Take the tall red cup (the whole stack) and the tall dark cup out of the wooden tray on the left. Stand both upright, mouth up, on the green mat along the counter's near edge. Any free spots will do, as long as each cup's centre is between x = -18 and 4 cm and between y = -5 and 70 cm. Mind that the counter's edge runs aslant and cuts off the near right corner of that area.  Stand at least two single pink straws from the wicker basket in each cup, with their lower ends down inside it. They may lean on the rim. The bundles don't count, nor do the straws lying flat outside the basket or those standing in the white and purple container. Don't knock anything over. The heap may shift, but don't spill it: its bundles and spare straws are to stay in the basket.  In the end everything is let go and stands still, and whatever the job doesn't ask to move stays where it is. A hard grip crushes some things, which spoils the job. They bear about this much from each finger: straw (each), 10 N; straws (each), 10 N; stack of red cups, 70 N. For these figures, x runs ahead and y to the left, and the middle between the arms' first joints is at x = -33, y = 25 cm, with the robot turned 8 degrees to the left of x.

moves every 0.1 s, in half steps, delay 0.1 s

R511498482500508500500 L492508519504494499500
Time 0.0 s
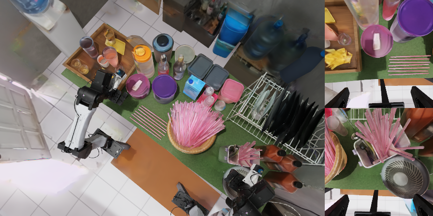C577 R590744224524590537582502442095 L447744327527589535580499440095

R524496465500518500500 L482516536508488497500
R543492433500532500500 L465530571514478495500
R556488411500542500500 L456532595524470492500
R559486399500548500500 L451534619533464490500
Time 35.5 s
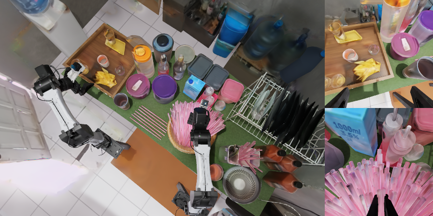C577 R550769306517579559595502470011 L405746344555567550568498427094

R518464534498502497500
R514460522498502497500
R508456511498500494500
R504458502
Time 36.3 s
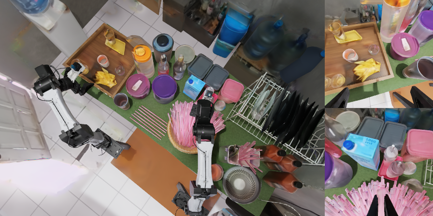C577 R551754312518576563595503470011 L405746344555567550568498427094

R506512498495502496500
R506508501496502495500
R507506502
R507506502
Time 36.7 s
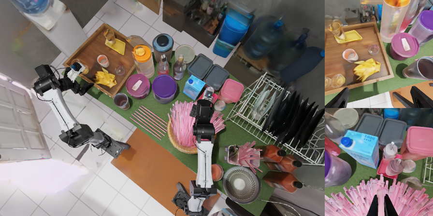C577 R551755312519577562595501469011 L405746344555567550568498427094

R506504501
hold
hold
hold
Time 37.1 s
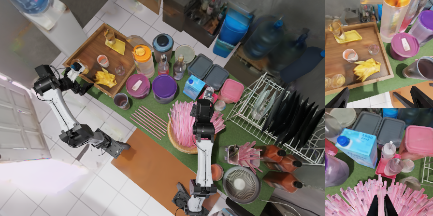C577 R552756312520577561595500469011 L405746344555567550568498427094

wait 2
R494474489507500500500
R490450480515500496500
R484408459527500492500
R475362444540500490500
R467322435553498488500
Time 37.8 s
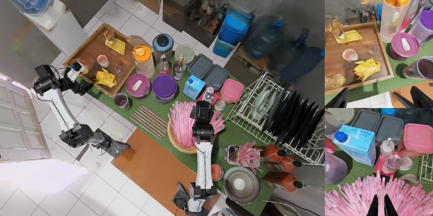C577 R550752307522575562595498469011 L405746344555567550568498427094

R465310434559498486500
R452326439559496489500
R438350447557492490500
R410382467554484495500
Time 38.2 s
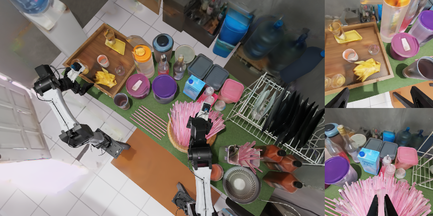C577 R542726297524553581596500472011 L405746344555567550568498427094

R391400484550478497500
R368414504550470503500
R352420516550464507500
R342426518552460509500
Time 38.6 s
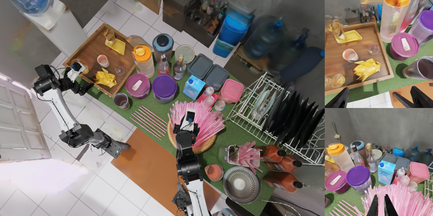C577 R521716296510537593599503488011 L405746344555567550568498427094

R339420518556456511500
R333422520558452514500
R329430525558448514500
R321444531558444514500
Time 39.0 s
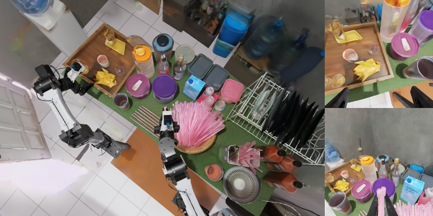C577 R496708299487514598599507512011 L405746344555567550568498427094

R317452532558440511500
R329464528556444511500
R341468521553446511500
R371470511547456513500
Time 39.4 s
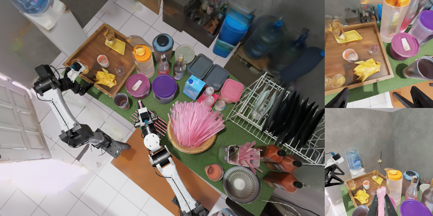C577 R469712307462496593592504538011 L405746344555567550568498427094

R397466502542464513500
R428464494537474512500
R446464491531478512500
R465462486524484509500
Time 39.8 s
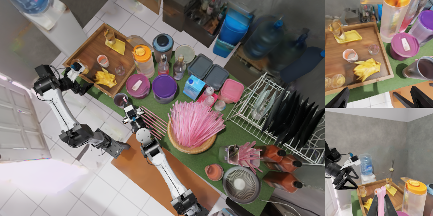C577 R456714311451484586587502550011 L405746344555567550568498427094

R479464486519488508500
R485466484515492506500
R488470484512492506500
R486476485509492506500
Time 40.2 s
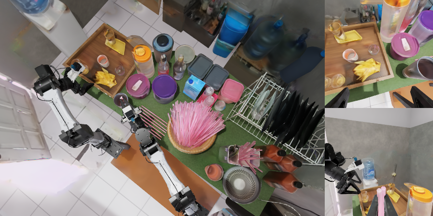C577 R455712310450479584586501552011 L405746344555567550568498427094

R488478487508492504500
R489484488507494502500
R492490493
R498498497
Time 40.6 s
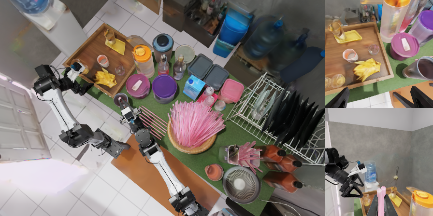C577 R453709309448475581584500554011 L405746344555567550568498427094

hold
R501504502
R501504502
R501506502
R501504502
R501504502
R501504502
R501504502
R501504502
R492522509493500498500
R483540518489500496500
R474562529483500490500
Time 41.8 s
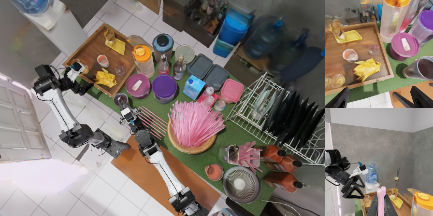C577 R453710309447475581584500555011 L405746344555567550568498427094

R470576533480500487500
R469584536478498487500
R471584534476500485500
R472582536476500485500
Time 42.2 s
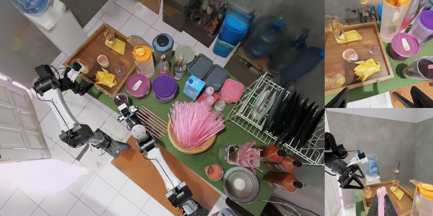C577 R448722315445487583583500555011 L405746344555567550568498427094

R473584538476500485500
R473590538476500485500
R473596538476500485500
R475598536475500484500
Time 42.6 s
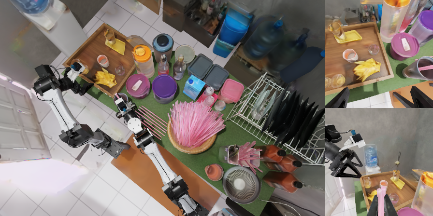C577 R444735321445499583583500555011 L405746344555567550568498427094

R475598536476500485500
R475592534476500485500
R477592532478500487500
R482578526480500487500
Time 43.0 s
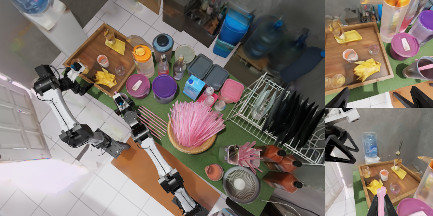C577 R440749327445512583583500555011 L405746344555567550568498427094

R487564520483500490500
R493540510488500494500
R497520502493500498500
R500506500
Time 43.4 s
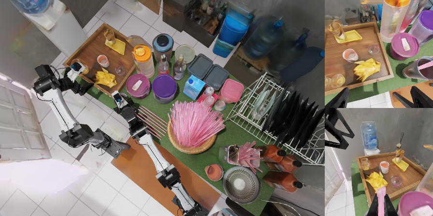C577 R438757329446520582583500555011 L405746344555567550568498427094

hold
hold
hold
hold
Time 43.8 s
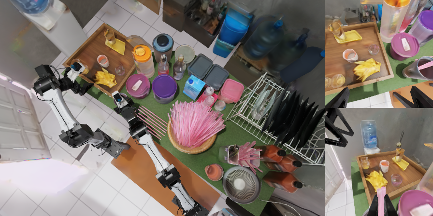C577 R438757329446520582583500555011 L405746344555567550568498427094

hold
hold
hold
hold
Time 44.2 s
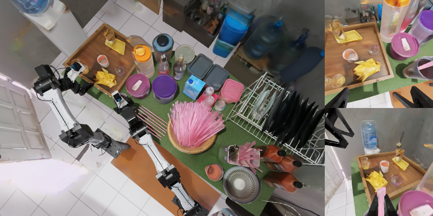C577 R438757329446520582583500555011 L405746344555567550568498427094

hold
R500502500500500500520
R500502500500502500520
R500504500500500500511
hold
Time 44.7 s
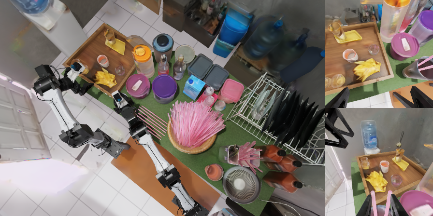C577 R438757329446520582583500555030 L405746344555567550568498427094

hold
hold
R511488484
R520474467
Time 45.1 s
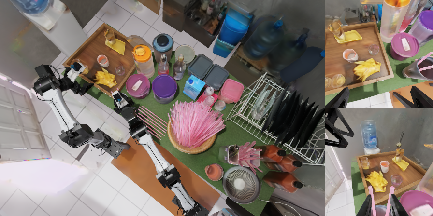C577 R438758329446520582583500555030 L405746344555567550568498427094

R537446445
R547384430509502506500
R565332424514508512495
R580320423514514512495
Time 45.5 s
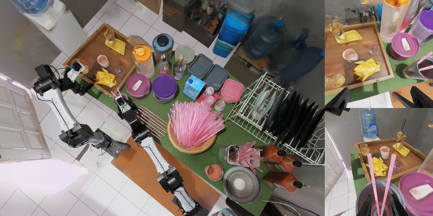C577 R444762320448531579584500555028 L405746344555567550568498427094

R607356433500532510500
R631408442485546504500
R652458449469560498500
R665488450458566494500
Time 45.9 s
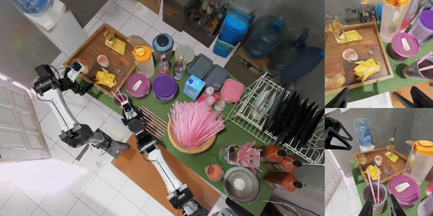C577 R458742310459529586591505541025 L405746344555567550568498427094

R677496450454570492500
R689494446453572490500
R691482442457574492500
R691472432458572494500
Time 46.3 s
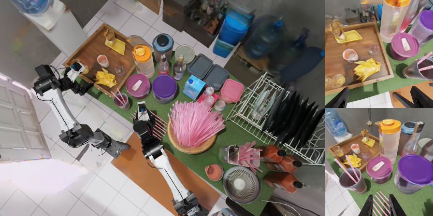C577 R481744306489551585599507509025 L405746344555567550568498427094

R692482429460570493500
R693496428458568491500
R688524434458564491500
R679544442460558490500
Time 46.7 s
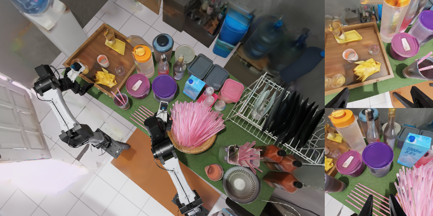C577 R507742300516565574597505475025 L405746344555567550568498427094

R664566452460550490500
R651574462463544490500
R642580469466540491500
R637586473468538491500
